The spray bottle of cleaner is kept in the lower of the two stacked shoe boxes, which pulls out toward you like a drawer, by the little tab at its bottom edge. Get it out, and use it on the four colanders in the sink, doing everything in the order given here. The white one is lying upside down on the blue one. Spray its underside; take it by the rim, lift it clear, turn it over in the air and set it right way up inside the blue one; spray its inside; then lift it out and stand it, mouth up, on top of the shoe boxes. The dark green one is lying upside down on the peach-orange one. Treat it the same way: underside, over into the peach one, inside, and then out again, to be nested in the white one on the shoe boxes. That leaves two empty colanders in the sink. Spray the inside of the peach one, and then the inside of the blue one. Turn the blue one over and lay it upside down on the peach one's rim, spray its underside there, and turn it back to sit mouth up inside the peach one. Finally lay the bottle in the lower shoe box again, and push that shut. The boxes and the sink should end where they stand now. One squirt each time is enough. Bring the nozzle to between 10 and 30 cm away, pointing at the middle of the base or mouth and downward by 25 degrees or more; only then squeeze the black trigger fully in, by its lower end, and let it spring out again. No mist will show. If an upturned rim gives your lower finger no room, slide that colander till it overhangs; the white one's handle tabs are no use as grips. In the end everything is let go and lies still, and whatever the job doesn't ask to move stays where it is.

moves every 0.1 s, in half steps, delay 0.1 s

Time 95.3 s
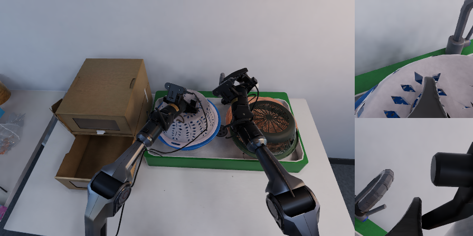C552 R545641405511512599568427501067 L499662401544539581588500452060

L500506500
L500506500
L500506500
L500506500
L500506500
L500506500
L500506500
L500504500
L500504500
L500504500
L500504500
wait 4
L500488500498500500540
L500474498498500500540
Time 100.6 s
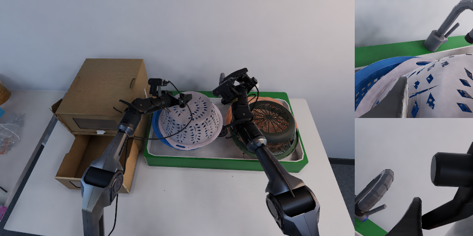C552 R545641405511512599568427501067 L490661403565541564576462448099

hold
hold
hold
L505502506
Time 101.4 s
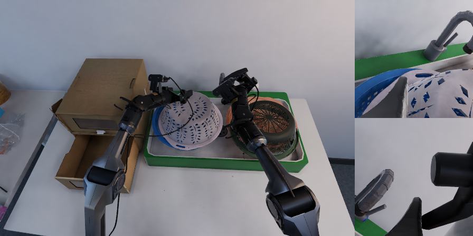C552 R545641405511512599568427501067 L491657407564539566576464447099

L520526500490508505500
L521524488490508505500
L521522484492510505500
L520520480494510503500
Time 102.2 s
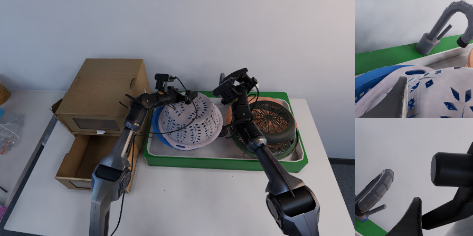C552 R545641405511512599568427501067 L496659405567543560574463444099

L516512482496508502500
L518510482496508500500
L518510480496508500500
L516510480496508500500
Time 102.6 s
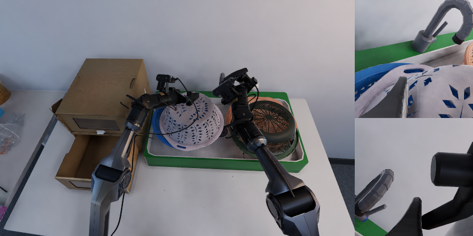C552 R545641405511512599568427501067 L498659404568543559573463442099

L513510485496508500500
L509512487496506500500
L507512489496504500500
L505512491496504500500
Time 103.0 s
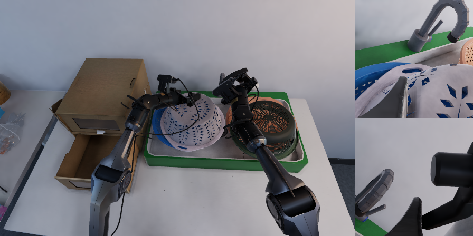C552 R545641405511512599568427501067 L499659403569543558572464441099

L505512491496504500500
L505512493496504500500
L505512493
L503512494
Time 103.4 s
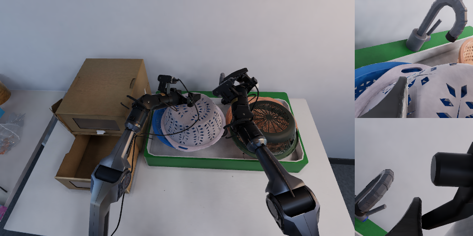C552 R545641405511512599568427501067 L499659402570543558572463440099

L504510496
L502508496
L502504498
hold
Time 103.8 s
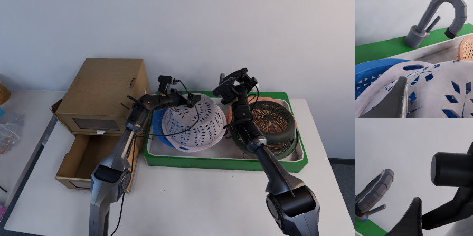C552 R545641405511512599568427501067 L500660402570543556571463440099

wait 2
L504502498
L508502495
L509502493
L509498491
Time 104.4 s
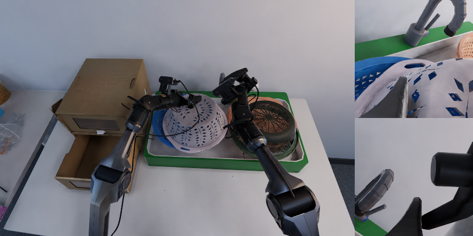C552 R545641405511512599568427501067 L501661401570544555571463440099

L506494495
L502492500
L486478501
L472468501
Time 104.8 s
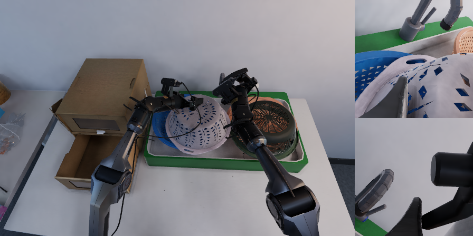C552 R545641405511512599568427501067 L502662399571545554570462440099

L455452494
L443440489504496498500
L449434474499484488460
L464438459494474478460
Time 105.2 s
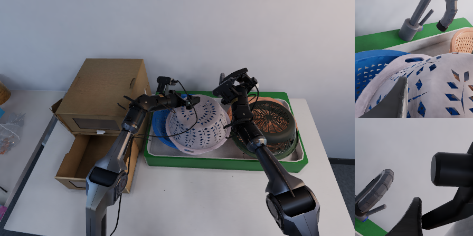C552 R545641405511512599568427501067 L496656396571545554571461441086

L487450447489466471460
L505456443491462465468
L517466440493462463481
L519470440492460461493
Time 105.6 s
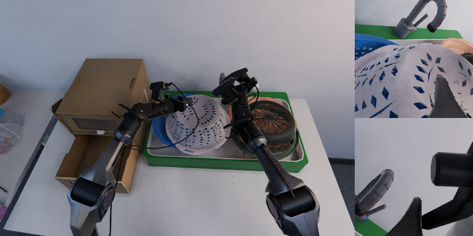C552 R545641405511512599568427501067 L497652384567540562572445457036

L513478439494460460500
L508482437492458461500
L504488437495460462500
L502492438494460460500
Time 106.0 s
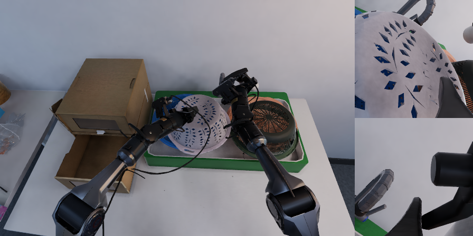C552 R545641405511512599568427501067 L502652372562532572566429476035

L501502440497460462500
L501510442495460462500
L499520446494460460500
L496526450497460462500
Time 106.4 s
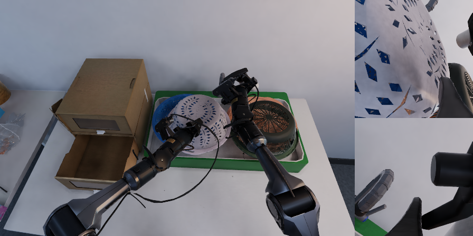C552 R545641405511512599568427501067 L506656359553526581554416492035

L494538460495460462500
L495548466497460462500
L492536483500470474500
L493546487498470476500
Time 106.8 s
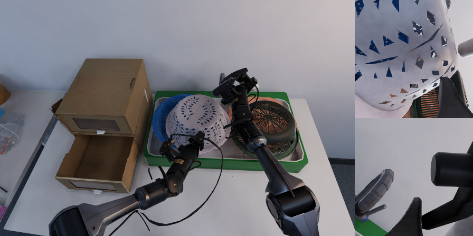C552 R545641405511512599568427501067 L507664352541522588537407506035

L495554484498470474500
L493544489498474478500
L493550489500474478500
L491546491502476480500
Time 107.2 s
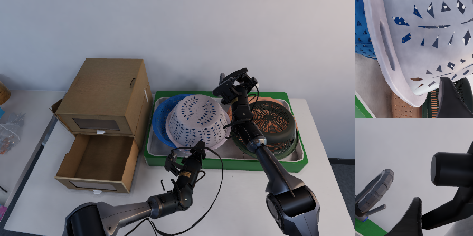C552 R545641405511512599568427501067 L508673348533521592524404514035

L491544489502476480500
L491530495503482486500
L490522497503484488500
L490520501505484490500
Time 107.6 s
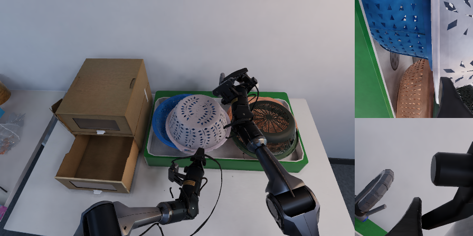C552 R545641405511512599568427501067 L508680346526520594513402517035

L492520501505486490500
L492516501505488491500
L492510501505488493500
L492504503506490495500
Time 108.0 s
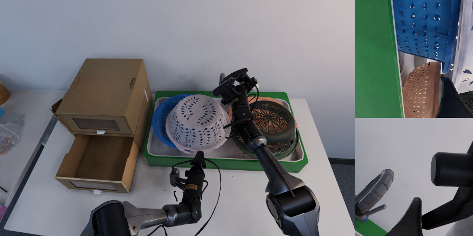C552 R545641405511512599568427501067 L507685345522520596507402519035

L492504503506490495500
L494504503506492495500
L494504505506492495500
L496498504506494495500
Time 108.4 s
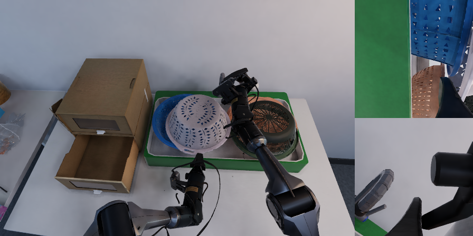C552 R545641405511512599568427501067 L507687345519520596504402520035

L497492506508494497500
L497488506508496499500
L497486506508496499500
L497486506508496499500
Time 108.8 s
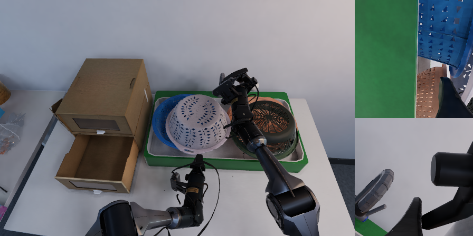C552 R545641405511512599568427501067 L507688345519520596503402520035

L497486506508496499500
L499488506506498499500
L498492504
L500496502
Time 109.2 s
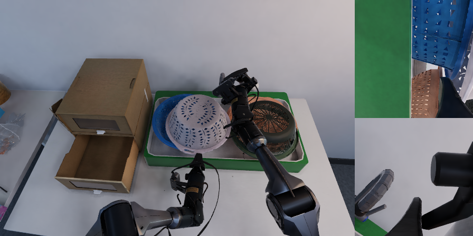C552 R545641405511512599568427501067 L506687345517518597502402518035

hold
hold
hold
hold
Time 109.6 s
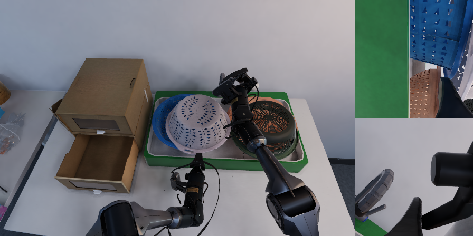C552 R545641405511512599568427501067 L507687345517517597503402517035

hold
R516496495 L501500514504500500500
R529492489498504500500 L504498526508500499500
R555484481498508500500 L507498532510500499500
R574474471500510500500 L505498530510500499500
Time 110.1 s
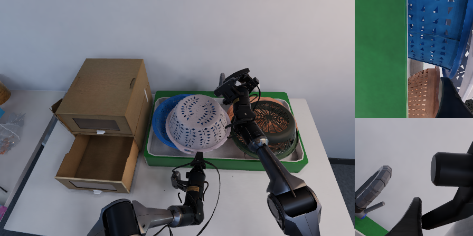C552 R548641404512513598569427501067 L507687348518514597502401514035

R582470469500512500500 L505498528510500499500
R583470466500512500500 L504498522506500499500
R581472465500510500500 L504498518
R579476463500510500500 L503498514
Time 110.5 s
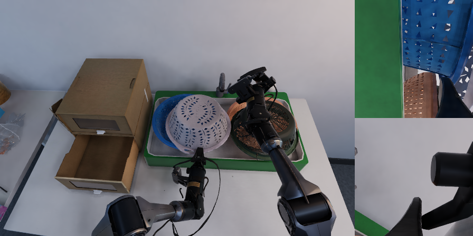C552 R562637399520513597569427496067 L508686352518510598502401510035

R558482473500506500500 L503500510
R558482471500508500500 L503502506
R558484471500508500500 L502504502
R552486473500506500500 L502506502
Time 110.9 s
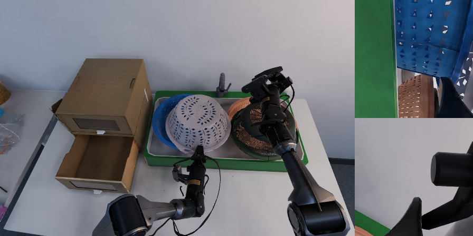C552 R573634395525513596568427492067 L508686353517509598501400509035

R544486476500506500500 L502506500
R534490479 L502506500
R519494486 L502504500498502500465
R509496491 L502504500498502500465
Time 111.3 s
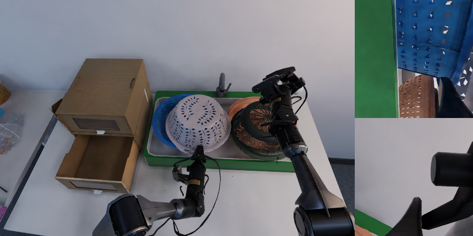C552 R580632392528512595568427490067 L508686353517510598501400510021

R499498494 L500502500498502500480
R497500494
R497498494
R497498494
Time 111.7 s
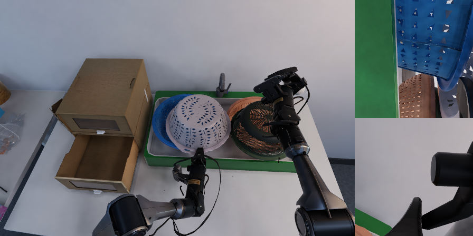C552 R580632392528513595568427490067 L508686353518510598501400510005

R498498496 L500494498500500500496
L500486498
L498478498502500500496
L498472498
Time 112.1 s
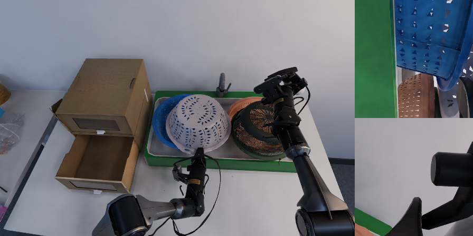C552 R580632392527513595568427490067 L509685353519510598501400510005

L498472498504498500496
L498472498
L498474500
L498470500506498497496
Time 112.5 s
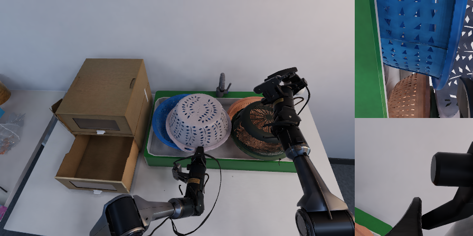C552 R580632392527513595568427490067 L508683353519510598503400509005

L498468500506498497496
L498474498506498497496
L498478498
L498482500
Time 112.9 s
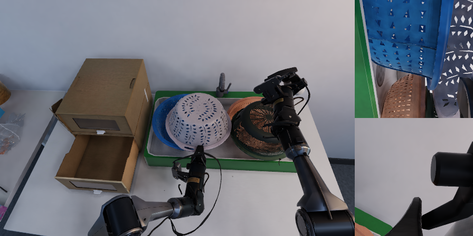C552 R580632392527513595568427490067 L508681353519509598503400508005

L500482500
L500482500
L500482500
L498482500
L498486498
L498488498
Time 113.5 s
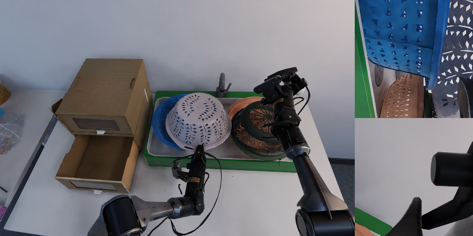C552 R580632392527513595568427490067 L508680353519508598503400508005

L498490500
L498490500
L498490500
L498492500
